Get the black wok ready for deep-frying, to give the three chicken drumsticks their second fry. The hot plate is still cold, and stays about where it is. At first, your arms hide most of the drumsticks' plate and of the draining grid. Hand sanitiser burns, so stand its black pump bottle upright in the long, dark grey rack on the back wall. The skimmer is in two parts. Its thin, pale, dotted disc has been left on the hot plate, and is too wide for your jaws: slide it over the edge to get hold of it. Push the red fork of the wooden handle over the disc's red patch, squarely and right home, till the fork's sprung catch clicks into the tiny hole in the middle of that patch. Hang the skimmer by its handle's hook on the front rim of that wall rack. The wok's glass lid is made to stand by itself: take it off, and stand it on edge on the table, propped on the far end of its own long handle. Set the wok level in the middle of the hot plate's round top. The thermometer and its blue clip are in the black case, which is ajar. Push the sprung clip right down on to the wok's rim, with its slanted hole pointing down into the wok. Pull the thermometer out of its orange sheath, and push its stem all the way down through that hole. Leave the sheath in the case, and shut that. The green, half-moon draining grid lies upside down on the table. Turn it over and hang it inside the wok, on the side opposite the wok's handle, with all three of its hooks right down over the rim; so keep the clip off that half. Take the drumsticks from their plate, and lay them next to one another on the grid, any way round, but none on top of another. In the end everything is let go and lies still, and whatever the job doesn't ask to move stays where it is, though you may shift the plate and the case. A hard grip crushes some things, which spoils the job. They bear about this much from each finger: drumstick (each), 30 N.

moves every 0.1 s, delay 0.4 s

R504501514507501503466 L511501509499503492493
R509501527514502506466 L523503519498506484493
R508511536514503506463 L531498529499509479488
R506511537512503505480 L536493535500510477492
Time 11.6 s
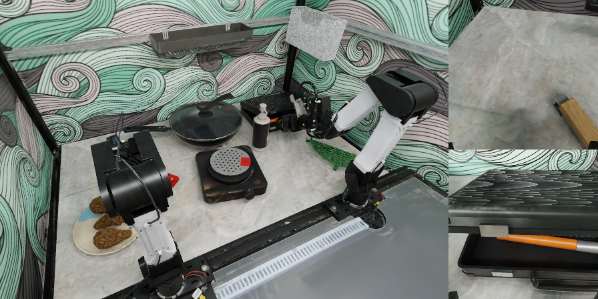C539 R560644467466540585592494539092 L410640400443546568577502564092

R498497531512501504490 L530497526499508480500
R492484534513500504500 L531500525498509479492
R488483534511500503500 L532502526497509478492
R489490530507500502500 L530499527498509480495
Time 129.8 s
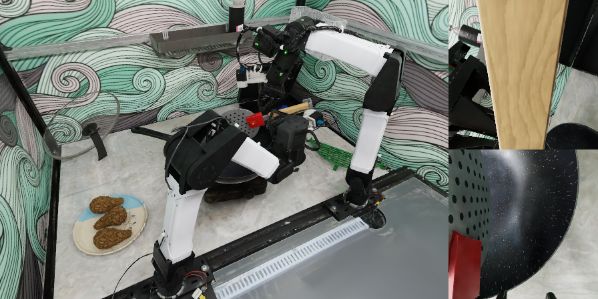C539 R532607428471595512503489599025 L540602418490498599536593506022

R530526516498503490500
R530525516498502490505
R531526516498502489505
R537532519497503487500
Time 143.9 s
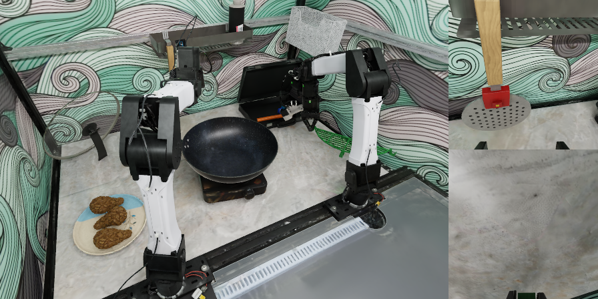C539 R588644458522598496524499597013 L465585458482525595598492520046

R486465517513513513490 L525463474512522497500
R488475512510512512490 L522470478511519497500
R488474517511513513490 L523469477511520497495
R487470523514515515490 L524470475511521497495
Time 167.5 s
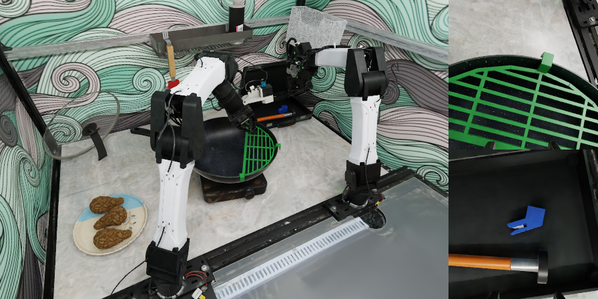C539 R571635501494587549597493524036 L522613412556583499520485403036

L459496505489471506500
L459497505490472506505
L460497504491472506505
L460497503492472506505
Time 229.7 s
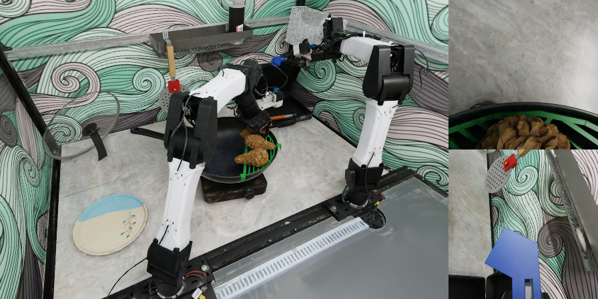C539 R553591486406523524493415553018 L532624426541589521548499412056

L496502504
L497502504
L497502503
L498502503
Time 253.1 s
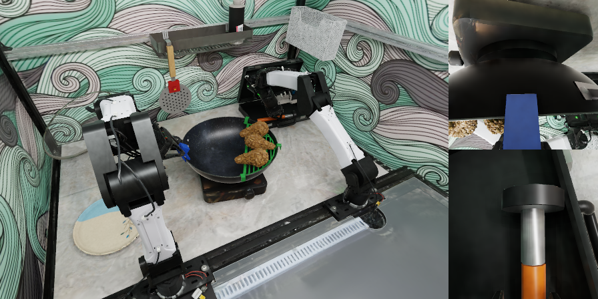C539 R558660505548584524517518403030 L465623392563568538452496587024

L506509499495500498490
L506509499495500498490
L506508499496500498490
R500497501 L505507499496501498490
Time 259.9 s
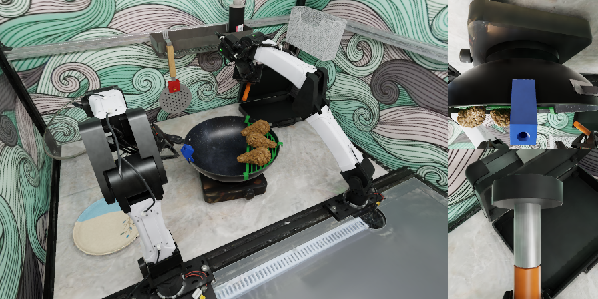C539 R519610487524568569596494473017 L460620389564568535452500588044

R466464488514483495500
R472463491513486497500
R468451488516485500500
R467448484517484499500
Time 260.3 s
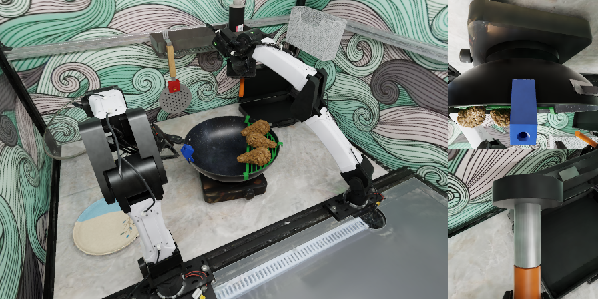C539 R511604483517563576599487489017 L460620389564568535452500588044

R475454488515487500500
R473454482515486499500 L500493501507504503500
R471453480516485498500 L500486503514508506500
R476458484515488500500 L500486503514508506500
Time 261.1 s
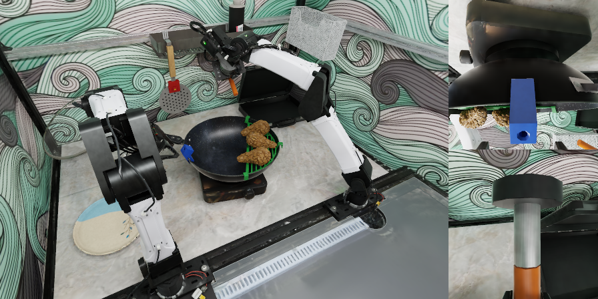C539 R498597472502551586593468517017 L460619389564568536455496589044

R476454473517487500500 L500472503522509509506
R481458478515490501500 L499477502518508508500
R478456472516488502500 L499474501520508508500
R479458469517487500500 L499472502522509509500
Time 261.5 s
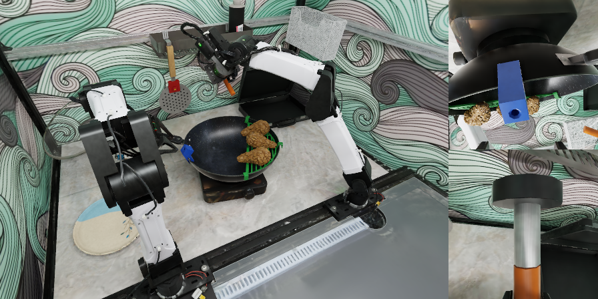C539 R491593464493544589585456529017 L460614391563566541464478591047

R485462475515490501500 L499476501518507507500
R483458470516489502500 L500473502520508508500
R483457466517489502500 L500471502522509509500
R488461472515491503500 L500475502519507508500
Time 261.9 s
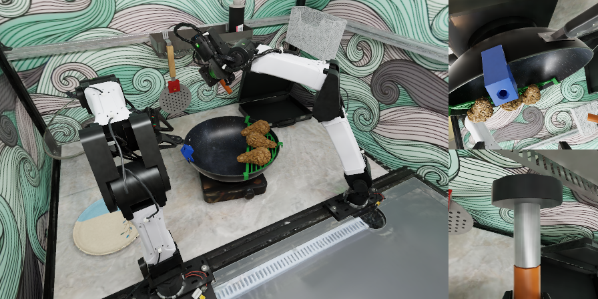C539 R487590456485537592575444535017 L460608392563562546473463589050

R488461466516490503500 L499472501521508509506
R489461463517489502500 L499471502522509509506
R493464470515492503500 L499474502520507508500
R492463465515491503500 L500473501521508509500
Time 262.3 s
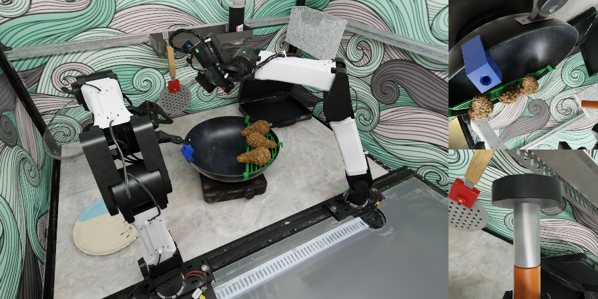C539 R483588447476530592563433538017 L460603394564559550481448584050

R493463462516491503500 L501472501522509509500
R497467468514493504500 L500473501520508509500
R498468463515492504500 L500471501521508509500
R500468460516492503500 L500471501522508509500
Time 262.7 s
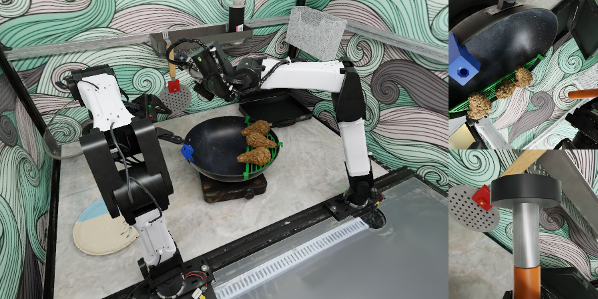C539 R481587438469523592553424537017 L460598395564555554489437577055

R502469466514493504500 L500475500519507508500
R503469462514492504500 L501473500520508509506
R506471460514493504500 L501472500522509509506
R509473465513494505500 L501473500520508508500
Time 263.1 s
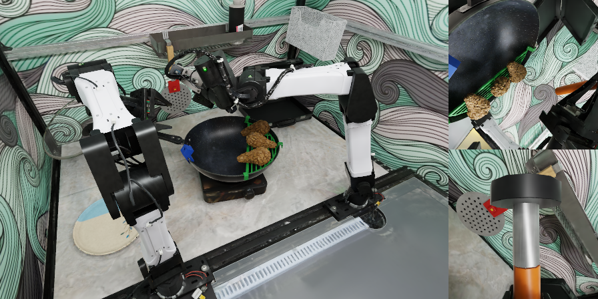C539 R481587427462515591539413530017 L459591397565549558499424566055

R508476466511494505500 L501477499519507508500
R508477471509494506500 L501480499516506507500
R509479475507495507500 L500481500515506506500
R509479477506496508500 L500481500514505506500
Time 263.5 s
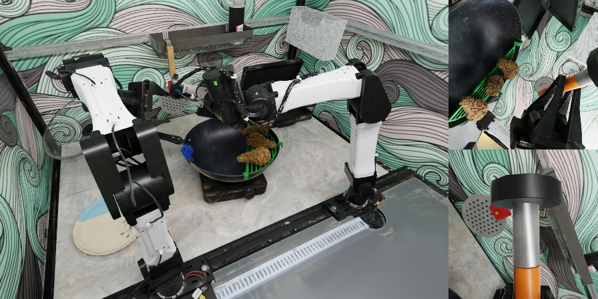C539 R481588418455508589528407523017 L459585397566545560507416554061

R508478480504496509500 L500484500512504505500
R507478483503497509500 L500488501510504504500
R506477488502497510500 L499491500508503503500
R505476492501498512500 L498489501509503504500
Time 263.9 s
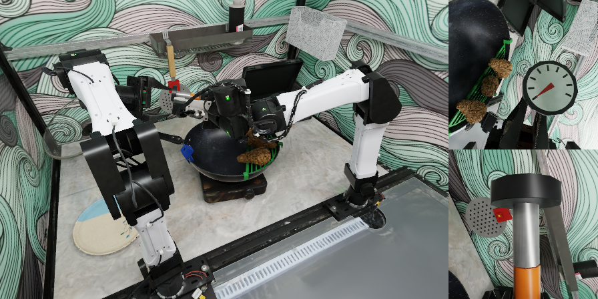C539 R483589410450504587519403515017 L460581398567541562514411544061

R504476494500498512500 L497488502509502504500
R504476495499498512500 L497486502511503505500
R504477495498498512500 L497485502511503505500
R504477495498498512500 L497485502511503504500
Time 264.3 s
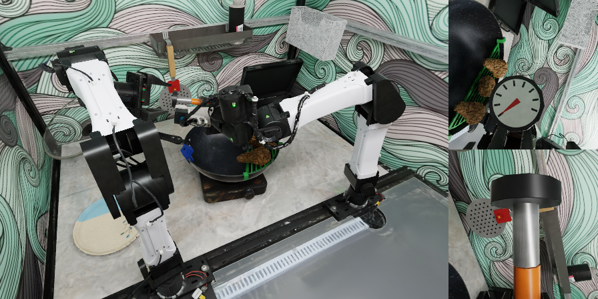C539 R484590406448502586516402511017 L460578398569538562517409537061

R503479495498498512500 L498488502509502503500
R501484496499499510500 L499492501507502503500
R499492498499499507500 L499493501505501503500
R498498499499500504500 L499494501505501503500
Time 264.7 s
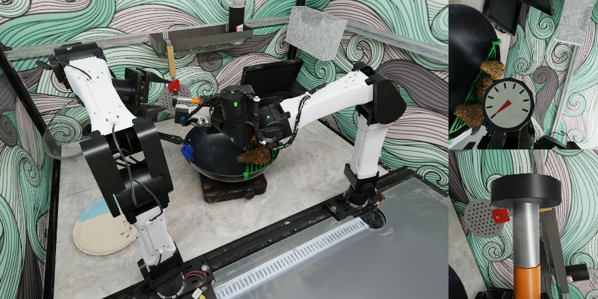C539 R484588406448501586517402511017 L460576398569537563520407532061

L499494501505501502500
R499502500 L499495500505501502500
R498503500 L499495500504501502500
R499503500 L499496500503500502500
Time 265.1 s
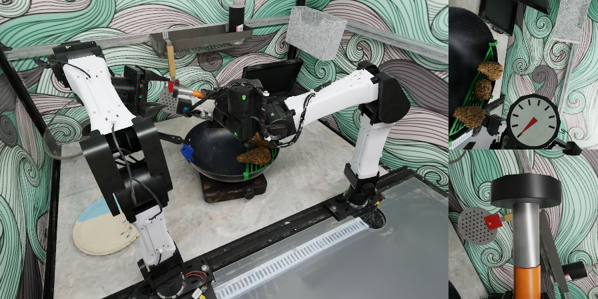C539 R485583405447497585526404512017 L459574399569536563521407529061

R499503500 L499497501
R499503500
R499503500
R499503500
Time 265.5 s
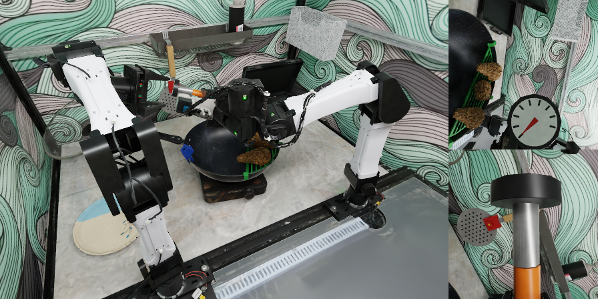C539 R485583405447496585527405513017 L459574399569535563523406527061

R499503500
R499503500
R499502500
R498503500 L500494497
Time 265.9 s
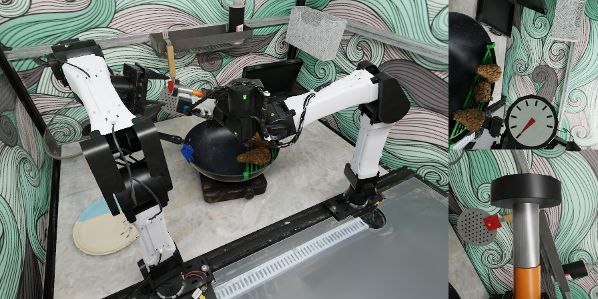C539 R485583405448496585528405513017 L459573399569535564523406526061

R499502500 L499489495
R499502500 L499490496
R499502500 L500497497
R499502500 L506508509497500498500
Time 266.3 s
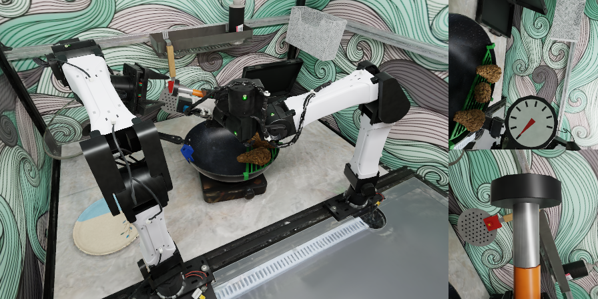C539 R485583405448496585528405513017 L459573399569534564524406525061

R499502500 L511512520497499499500
L510511519497498499500
L512509519
L511506517500497502500
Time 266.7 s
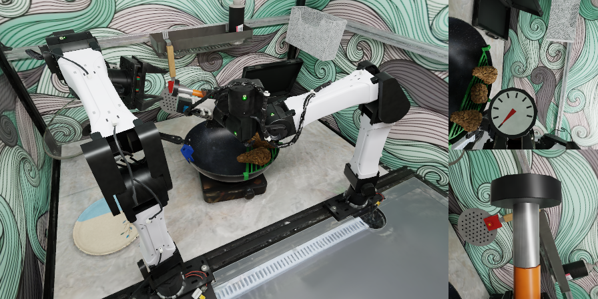C539 R485583405448496585527405513017 L459568398568534566525406523061

L513508516500497502500
L512508514500498502500
L509508511
L508506509500499502500
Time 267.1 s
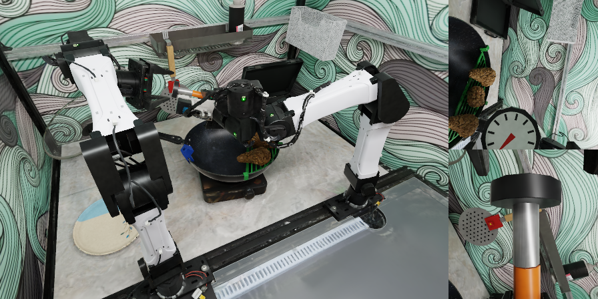C539 R485584405448497585527404513017 L462572403569533564523406525061

L509506506
L508507505
L509508505499500501500
L509507504
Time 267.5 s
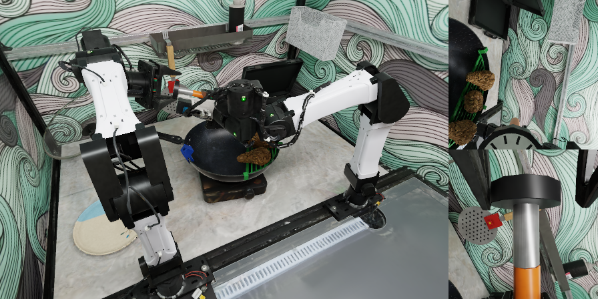C539 R485584405448497585527404513017 L466574407569533564523406525061

L506506504
L504506503
L502504502
L502504501
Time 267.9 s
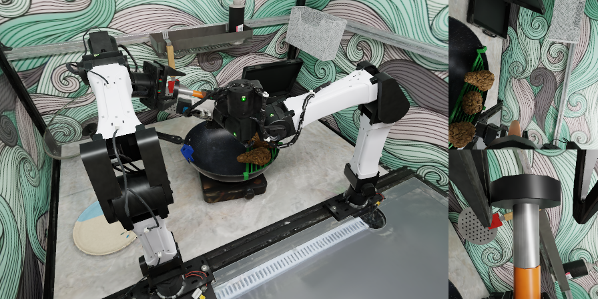C539 R485584405448497585527404513017 L469575408570533564523406524061

L502504501
L502504500
L502504500
L500503500
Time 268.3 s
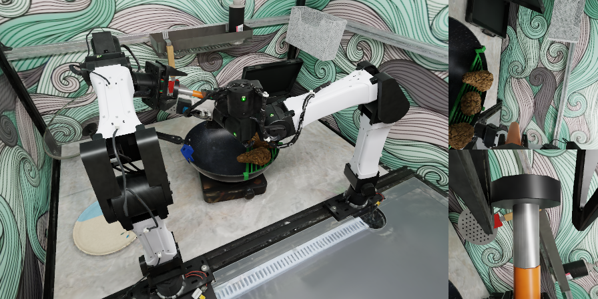C539 R485584405448497585527404513017 L469575408570533564522406524061

hold
hold
hold
L500500500500501500460
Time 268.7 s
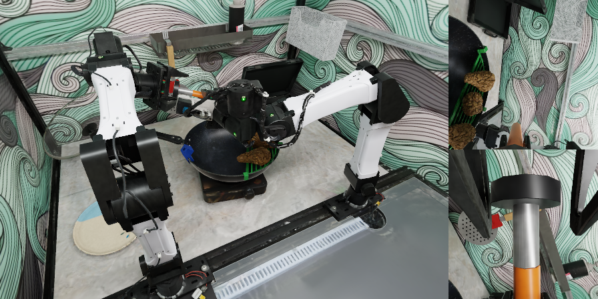C539 R485584405448497585527404513017 L470576408569534564524406525061

L500500500500501500460
L501499500500501500460
L501499500500501500460
L501499500500501500460
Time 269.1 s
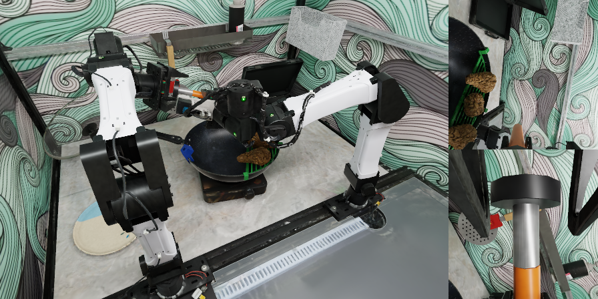C539 R485584405448497585527405513017 L470576408568535564524406525052

hold
hold
hold
hold
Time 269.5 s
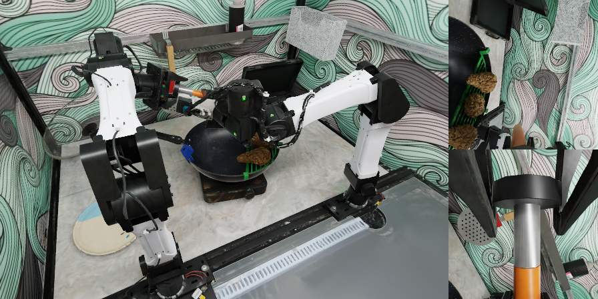C539 R485584405448496586528405513018 L469576408568535564524406526044

hold
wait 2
R508502501
R516504501
R527508502501499500500
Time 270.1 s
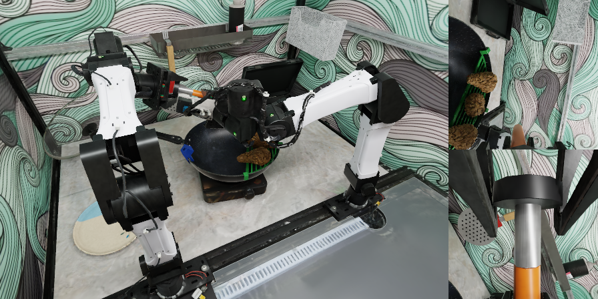C539 R485584405448496585528405513018 L469576408568535564524407526044

R536510504 L499498500
R544511505 L497496501
R547512507 L497496501
R538510507500503500500 L497497502
R537510507500504500500 L497497501
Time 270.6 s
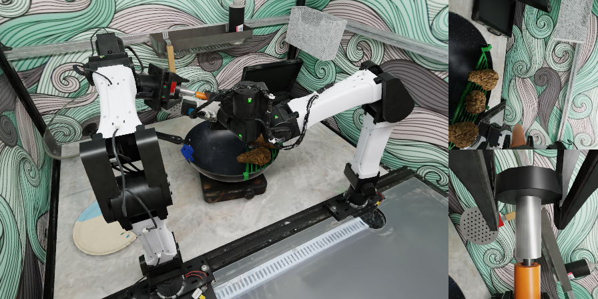C539 R488585405446496584528405514018 L471577408569536562524407527044

R536510506500504500500 L497498501
R538511506500504499500 L497499501
R529508506500504500500 L498499500
R525506505500504500500
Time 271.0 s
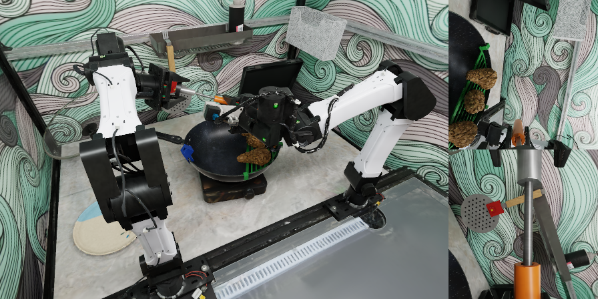C539 R501589406444496583527405514018 L471577408570535562524406526044

R522505504499503501500
R523505504499503501500
R521504503499503501500
R518504502499502502500
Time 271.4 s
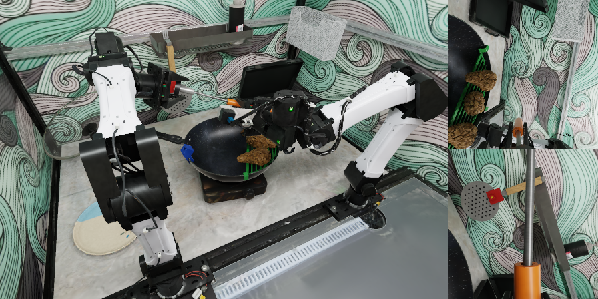C539 R508591407445497584526404513018 L470576409569535563524406525044

R517504502499502502500
R516504503499502502500
R516502503499502503500
R514502503499502503500
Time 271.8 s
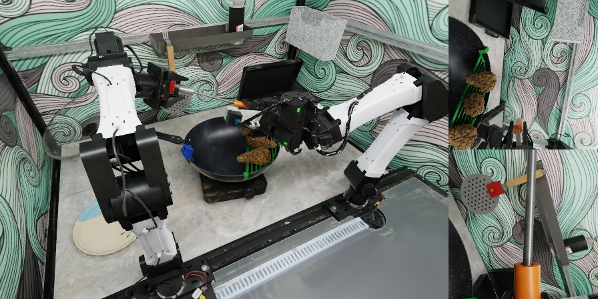C539 R513593407445497584524404512018 L470576409569535563524406525044

R512500502499502503500
R509498502499502503500
R508498502499503503500
R508498502499503503500
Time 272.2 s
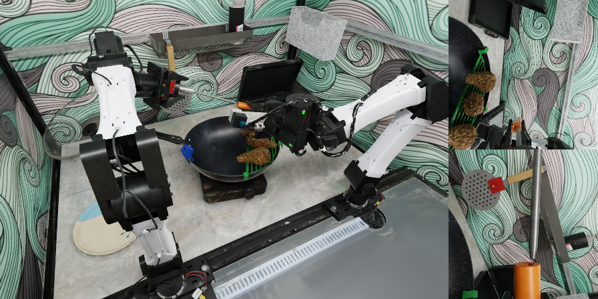C539 R516594407445497584523404512018 L470576408569535564525406525044

R508498502499503503500
R507499502499502503500
R505499502499502503500
R503499501
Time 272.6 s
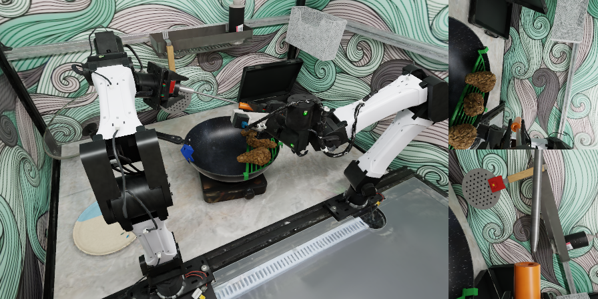C539 R517594407445497584524404512018 L470576408569535564525406525044

hold
hold
hold
hold
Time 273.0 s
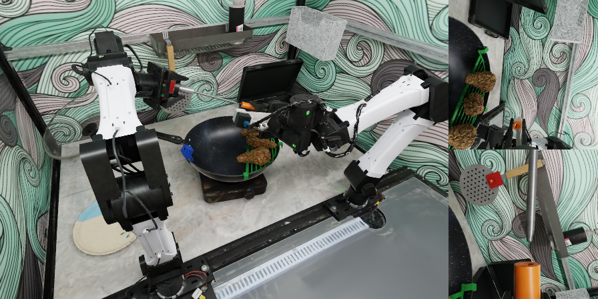C539 R519594408447497585525404512018 L470576408569535564525406525044

hold
hold
hold
hold
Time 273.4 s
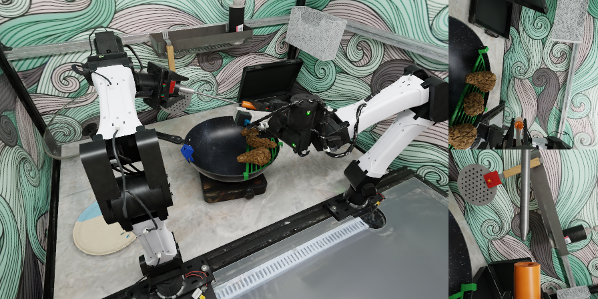C539 R519594408448496585527404512018 L470576408569535564524406525044

hold
R498500507497500501500 L488504492501498503490
R496499515493501503500 L476509484501497507490
R494498521490501505500 L466512477502496510490
R494494518491501505500 L475508480503498509490
R488496521490502506500 L478509477504499511490
R483500524489503507500 L477510475505498513490
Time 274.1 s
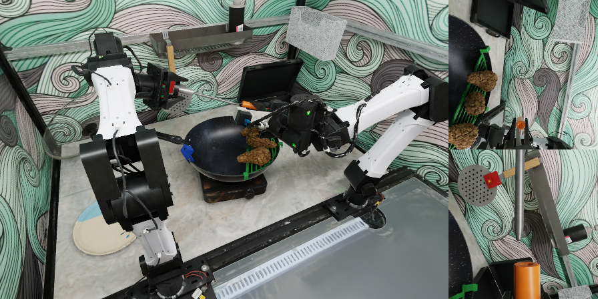C539 R519594408448497585527405514018 L468577408568536564525407526044

R478503531487505508500 L471513472505495515490
R482505524490504506500 L478511479504497512490
R485507524489504506500 L479511480504497512490
R487507527488504507500 L475513479505497513490
